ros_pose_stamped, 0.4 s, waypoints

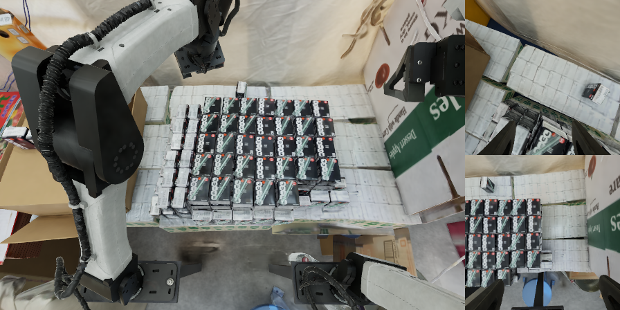R 275 -278 392, 46 -1 -89, -2 -100 0, 94. L 500 102 227, 46 23 -86, 41 -91 -2, 56. Camera 44 3 642, 43 1 -90, 1 -100 -1
right_pose: {position: {x: 0.2752, y: -0.2783, z: 0.3917}, orientation: {x: 0.971, y: -0.009, z: 0.237, w: 0.001}}
right_gripper: {position: 0.0940}
left_pose: {position: {x: 0.4995, y: 0.1019, z: 0.2271}, orientation: {x: -0.943, y: -0.198, z: -0.258, w: 0.065}}
left_gripper: {position: 0.0562}

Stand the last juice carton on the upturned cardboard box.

right_pose: {position: {x: 0.2751, y: -0.2782, z: 0.3918}, orientation: {x: 0.971, y: -0.010, z: 0.237, w: 0.000}}
left_pose: {position: {x: 0.5595, y: 0.0015, z: 0.2059}, orientation: {x: -0.954, y: -0.037, z: -0.298, w: -0.019}}
left_gripper: {position: 0.0569}
